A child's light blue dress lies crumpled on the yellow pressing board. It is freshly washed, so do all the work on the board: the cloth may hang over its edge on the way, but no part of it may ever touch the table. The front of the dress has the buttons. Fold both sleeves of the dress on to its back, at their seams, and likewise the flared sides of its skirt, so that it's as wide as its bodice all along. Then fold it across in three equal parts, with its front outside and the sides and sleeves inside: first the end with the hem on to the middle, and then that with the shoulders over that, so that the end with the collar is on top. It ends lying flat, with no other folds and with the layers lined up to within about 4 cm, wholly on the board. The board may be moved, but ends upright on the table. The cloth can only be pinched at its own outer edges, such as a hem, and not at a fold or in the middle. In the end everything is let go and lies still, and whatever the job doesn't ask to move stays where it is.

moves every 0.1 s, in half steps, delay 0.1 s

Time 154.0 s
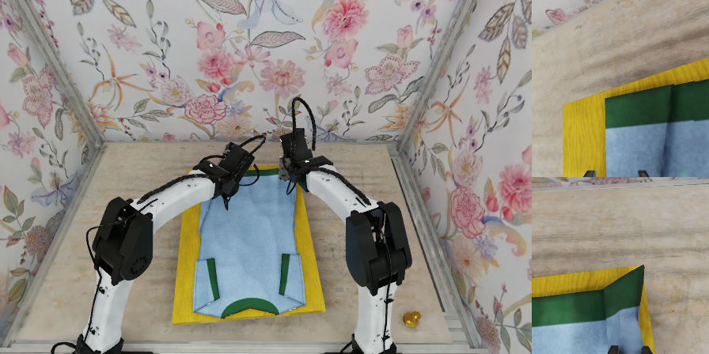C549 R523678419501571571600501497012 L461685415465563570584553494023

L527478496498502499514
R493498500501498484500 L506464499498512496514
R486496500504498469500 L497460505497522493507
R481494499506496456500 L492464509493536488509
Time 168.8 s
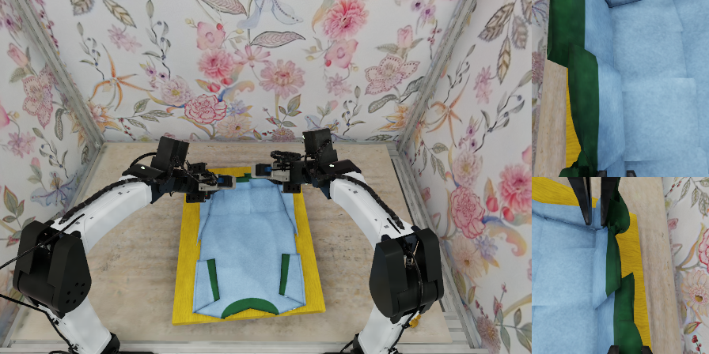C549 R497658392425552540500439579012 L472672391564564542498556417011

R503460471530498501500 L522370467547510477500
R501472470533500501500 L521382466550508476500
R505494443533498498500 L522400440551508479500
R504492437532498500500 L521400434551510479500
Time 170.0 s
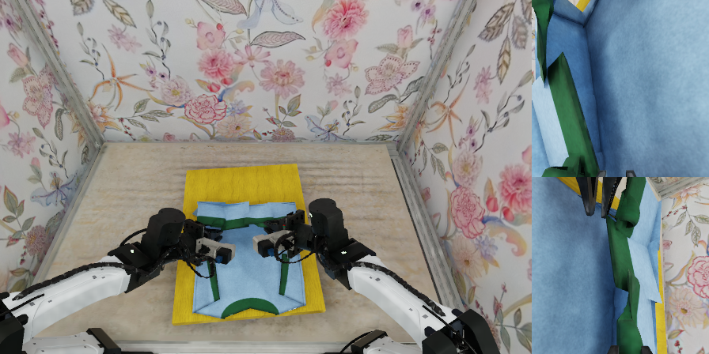C549 R498670360424540551494417556012 L472683360563552557489579440011

R504514483530504506500 L526428479545506465500
R502522482524504507500 L528436480539506464500
R500524486522504507500 L530436484538506463500
R502522487520504506500 L532436488533506462500
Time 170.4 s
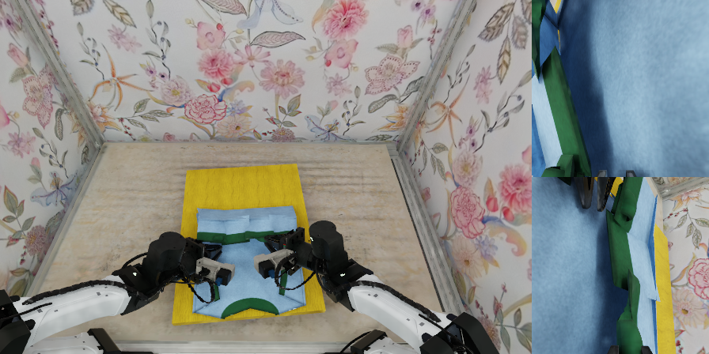C549 R498679354424537553494414551012 L471692354563548561488583446011

R501502498517506507517 L534424496528506463517
R500478510516506508517 L531424497520508467517
R499468516516506508510 L527428496515508471511
R501474513512504508500 L524438492510510475500
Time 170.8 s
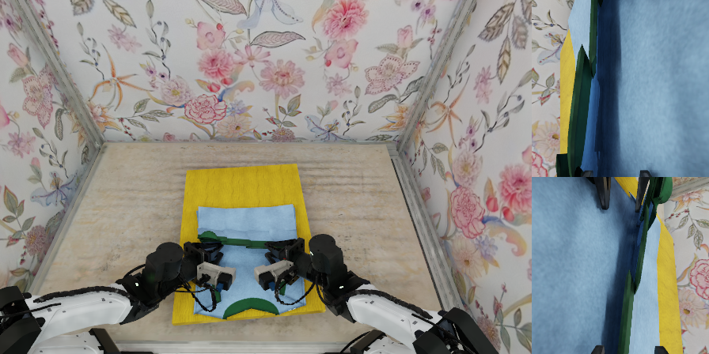C549 R498683352424535555494412548028 L472691354564539566494589454026

R502482508508504506500 L524440492510510475500
R503486507507502504500 L524440492509510477500
R519476494505502503516 L509428477509512477516
R535466480503502502516 L491416467509510480516
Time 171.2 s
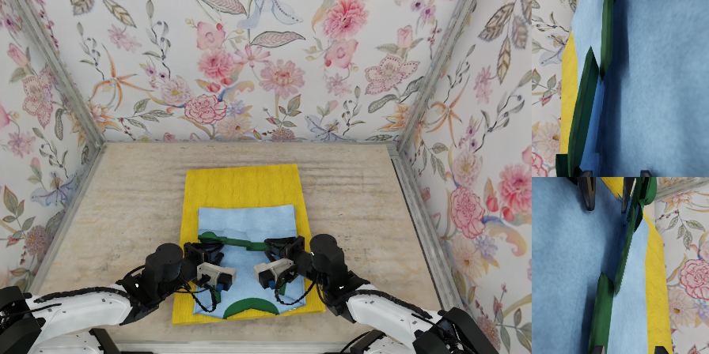C549 R498681353423531556496411545032 L473689354566537566496589454031

R542464466497500498518 L478424458503508488519
R541478458486498493511 L473450458492504497511
R528510451466494482506 L480488458472504510506
R518522452454492476500 L488502458460504516500
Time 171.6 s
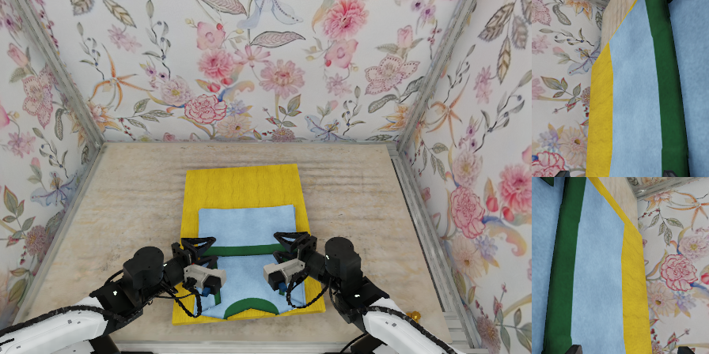C549 R504673349424527559500409542053 L470678348570530565501590457052

R514518451446492473500 L496494459452504518500
R516518448443492473500 L495488453450504517500
R518520442441494472500 L492490451447504517500
R521524437439494473500 L490494447447504517500
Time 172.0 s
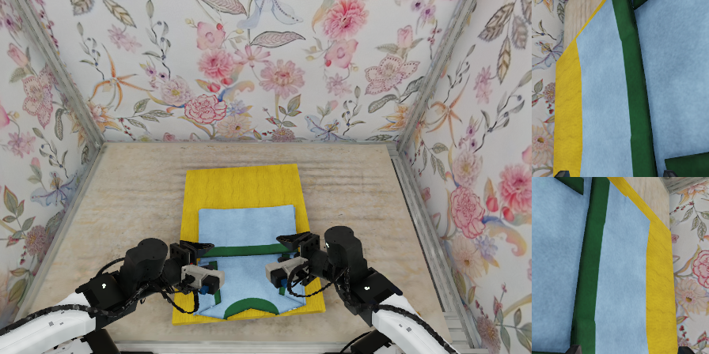C549 R506671345427545551491419558054 L469677342567549555494578438053

R521526434437494472495 L491500446446504519495
R520522431437494472495 L489500444446504519495
R520520429438494474494 L491496443447504517494
R521516427439494476494 L491494443447504514494
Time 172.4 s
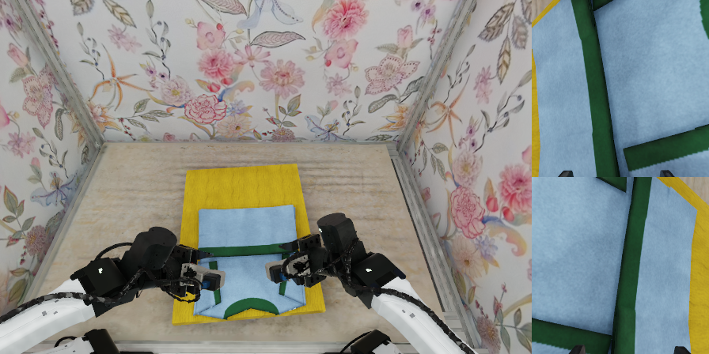C549 R508673340435566537481439577049 L468678336561568540486559420048

R522516425438494477494 L492492441447504514494
R520508424440494478494 L492492441447504514494
R520510421440494478494 L492494441447504514494
R520510421438494477494 L492496441447504514494
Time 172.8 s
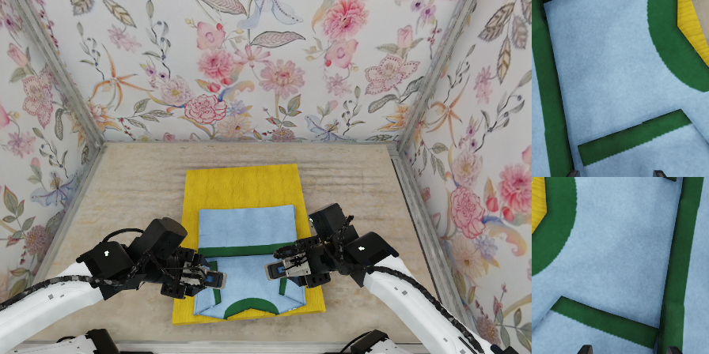C549 R510676334444581518474463589040 L467679329554582520481535408040

R520514421441494479494 L492500444451504512494
R518514427445496482494 L493500449454502510494
R516510434451496486494 L494498455462502506494
R513504441459496489494 L498492464469502503494
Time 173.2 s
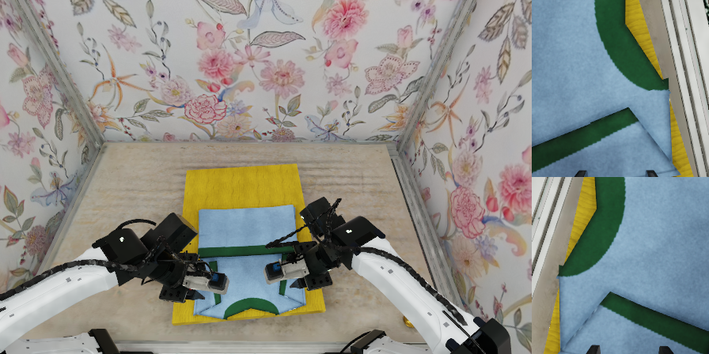C549 R512679328453588498471487595032 L466682321546589499478510403031

R509498448464496492494 L500488471473502501494
R508496452467496495494 L501486477477502499494
R507494454469496496495 L502488479478500500494
R507494454470498494500 L502488479479500498500
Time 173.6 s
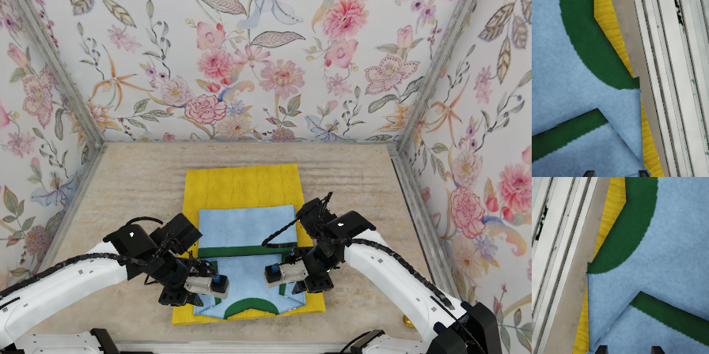C549 R514682324458590486470500595023 L465684317542590487478496402023

R505490457473498496500 L504486483482500498500
R503488463478498500500 L505482489488502497500
R503484468483498500500 L506478495492502494500
R500484471484498502500 L507476497496500492500
